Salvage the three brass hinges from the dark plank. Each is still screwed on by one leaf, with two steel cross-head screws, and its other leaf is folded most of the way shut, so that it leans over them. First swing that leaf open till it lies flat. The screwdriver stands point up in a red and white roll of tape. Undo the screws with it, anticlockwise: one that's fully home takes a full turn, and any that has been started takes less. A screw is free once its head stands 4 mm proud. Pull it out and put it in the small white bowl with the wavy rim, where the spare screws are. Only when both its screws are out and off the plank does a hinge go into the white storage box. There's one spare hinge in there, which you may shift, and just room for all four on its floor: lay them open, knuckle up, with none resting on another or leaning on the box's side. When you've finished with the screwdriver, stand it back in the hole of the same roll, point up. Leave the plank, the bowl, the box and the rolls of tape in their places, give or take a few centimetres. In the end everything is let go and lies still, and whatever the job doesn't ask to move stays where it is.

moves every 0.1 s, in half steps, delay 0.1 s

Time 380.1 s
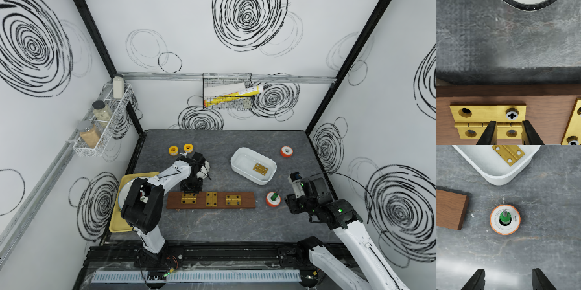C550 R580684331488585552597500523045 L471716349497600498600503501024

R497468525518502503500
R497470525518502503500
R499468524518502503500
R499470524518502503500
R497470525518502503500
R497470525518502503500
R497468525518502503500
R499470524518502503500
R499468524518502503500
R497470525518502503500
R497470525518502503500
R497470525518502503500
R497470525518502503500
R499470524518502503500
R498470523517502504500 L502504499
R499474520514502503500 L503508498
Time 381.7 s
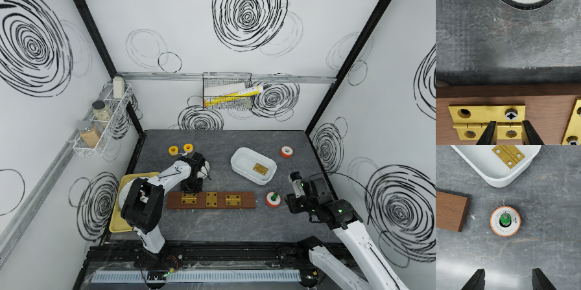C550 R579684331487584553597500523045 L471716349498600498600502501024

R497478518511500502500 L503512498
R499480517510500501500 L502516499
R498480516510500501500 L503520501
R498480516510500501500 L503522501
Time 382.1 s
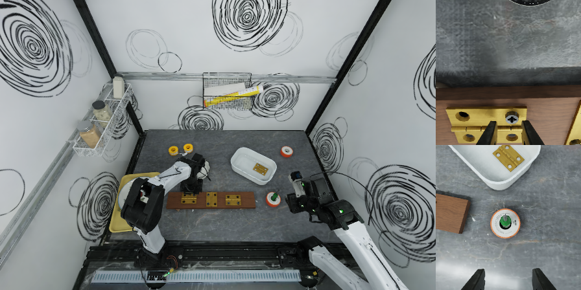C550 R579683332487583554597500523045 L471718348498600498600502501024

R498482516510500501500 L504520502
R498482516510500501500 L504516502
R498482516510500501500 L504514502500498500495
R498482516510500501500 L503512501498498501495
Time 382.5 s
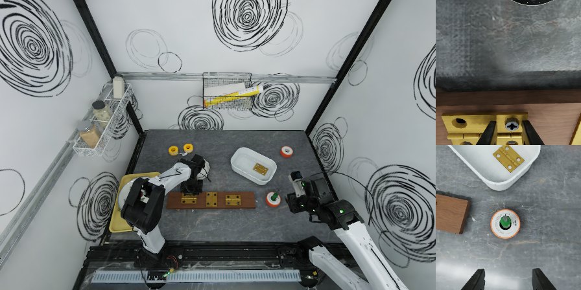C550 R579683332487583554597500523045 L471719349498600499600502501023

R498482516510500501500 L502512499498500501495
R499484513508500502500 L502510499498500501495
R499490510507500500500 L502510499497500502495
R502496506 L501508497497498502495
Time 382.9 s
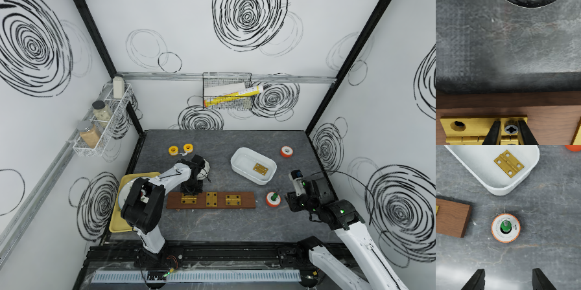C550 R579681333486581557597500524045 L471720349499600499600501501016

R502498503 L501508497497498502495
L501508497497500502495
L501508497497500502495
L501508497497500502495
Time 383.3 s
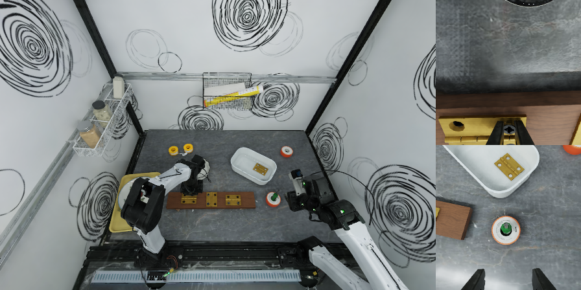C550 R579681334486580558597500524045 L472720349499600499600501501012

L501508497497498502495
L501502497497482502509
L501496497497466502500
L501494497497452502500
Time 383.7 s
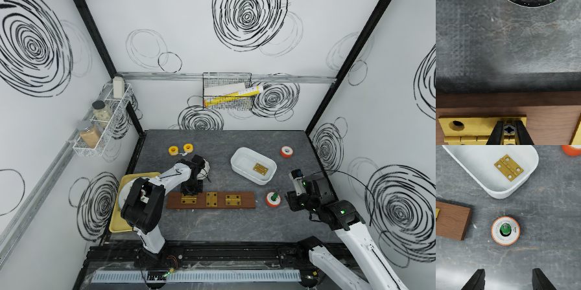C550 R579680334486580558597500524045 L472720349499600499600501504012

L501492497497444502500
L501490497497440502500
L501488497497438502500
L502484499497438502500
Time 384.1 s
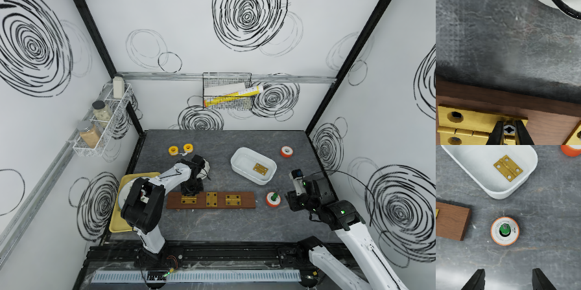C550 R579680334486580559597499524045 L471720349499600499596501528012

L502482499497438502500
L502478499498438501500
L502478499498436501500
L502472499498436501500
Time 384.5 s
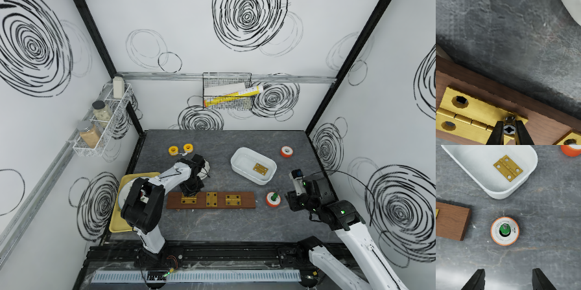C550 R579680334486580559597499524045 L471719348500600498584502555012

L503464501498436501500
L502468499498454501500
L502476499501470502500
L502482496499484503500
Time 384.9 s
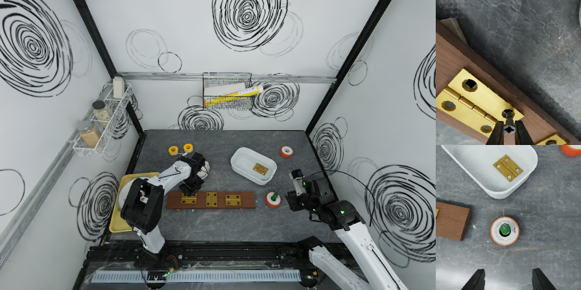C550 R579680334486580559597499523045 L471716348500600497567502574012

L503486498499492503500
L502488499
L501486502
L501488502
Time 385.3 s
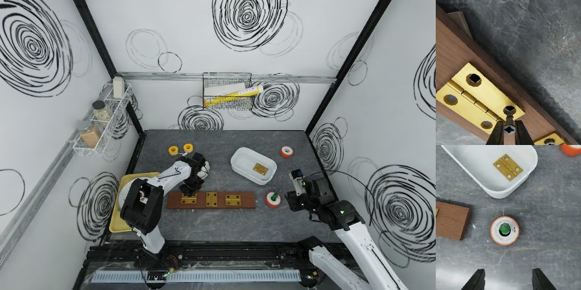C550 R579681334487580558597499523045 L472716348500600497564503577012

L501488502
L501488502
L501486502
L501486502
L499488503
L499490503
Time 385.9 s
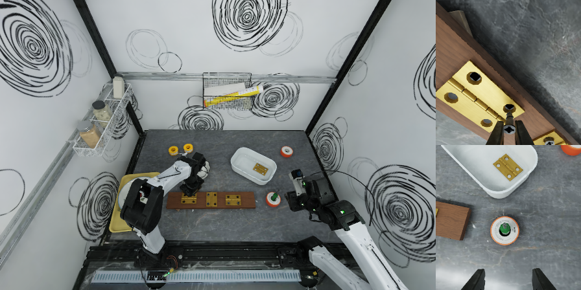C550 R579681334487580558597499523045 L472715347500600497564503577012

L499492503
L499490503
L499492503
L499492503
L499492503
L499492503
L499492503
L499492503
L499494503
L498496501
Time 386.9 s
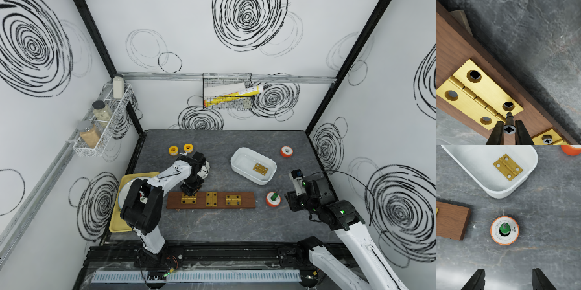C550 R579681334487580558597499523045 L472715348500600497563503577012

hold
hold
L496490505
L497478509
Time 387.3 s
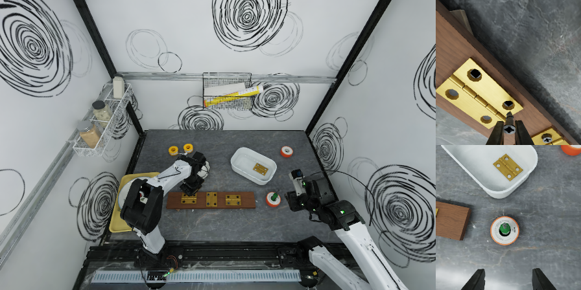C550 R579681334487580558597499523045 L472714348500600496563503578012

L497468533
L493462552
L491476570
L483500577492500505500
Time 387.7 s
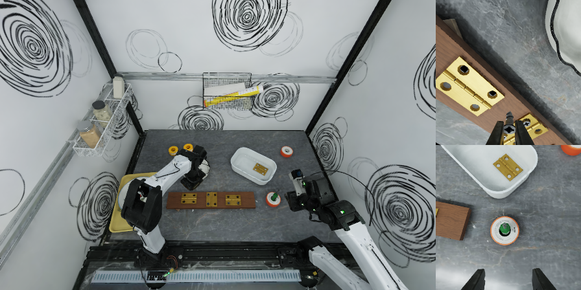C550 R579681334487580558597499523045 L474706354502600501563498578012

L480518558487500506500
L481524560489502505500
L485520565491504504500
L487518561493504504500
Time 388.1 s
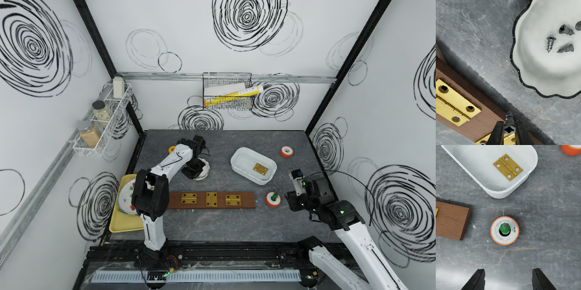C550 R579681334487580558597499523045 L473705367501600500562499579012

L486536564493504504500
L486552559489502505500
L485550547489502505500
L484568541491502504500
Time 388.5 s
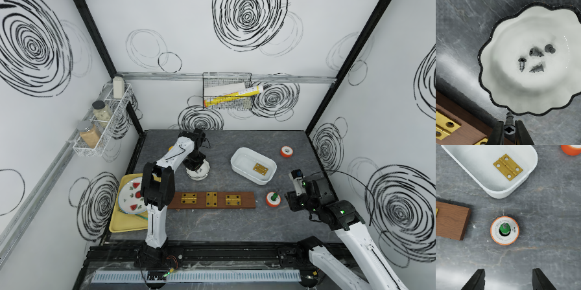C550 R579681334487580558597499523045 L473707378501600501562499578012

L485580536491502504500
L488568529495502503500
L490564533
L491554530
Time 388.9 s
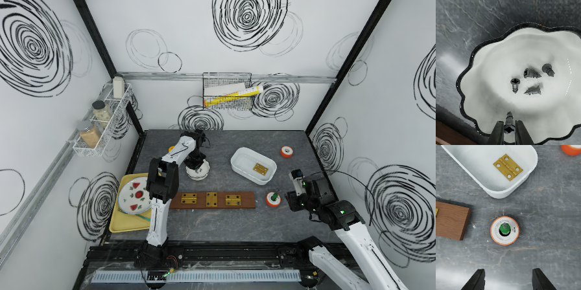C550 R579681334487580558597499523045 L472714382500600497562502578012

L489544524
L489540519
L490534514497502502514
L489528512498502501512
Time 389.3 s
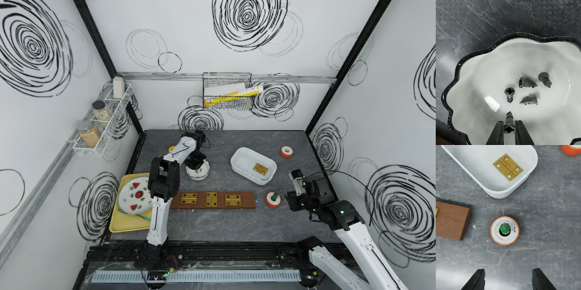C550 R579681334487580558597499523045 L472717384500600498563502578014

L490530511497500502507
L488530508
L488530508
L488530508
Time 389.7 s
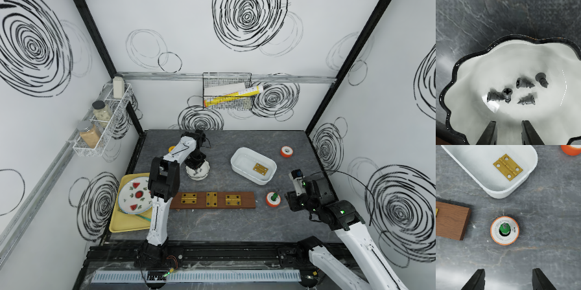C550 R579681334487580558597499523045 L473717385500600498563501578024

L489512502
L490494495
L490476485495508503500
L493460474495514503500
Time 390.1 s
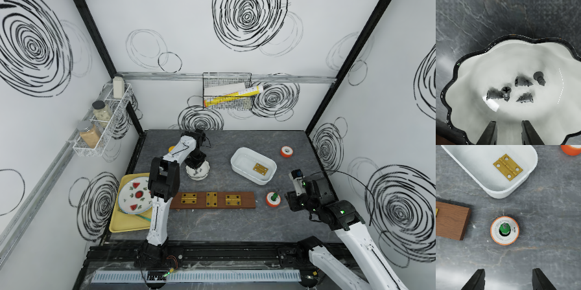C550 R579681334487580558597499523045 L473715385500600498563501578024

L498466471497528502500
L500470471500540500500
L508482471503550501500
L509498466498556501500
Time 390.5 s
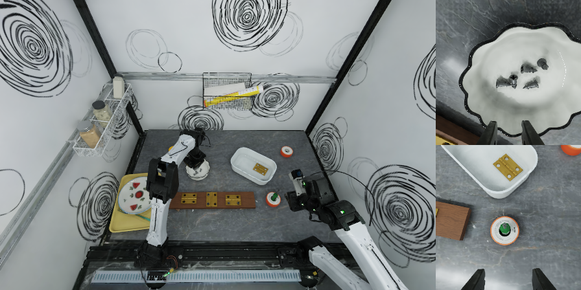C550 R579681334487580558597499523045 L472710382500600498571502570024

L510510467497558502500
L512512474498558501500
L510510475501558502500
L511506476503560501500
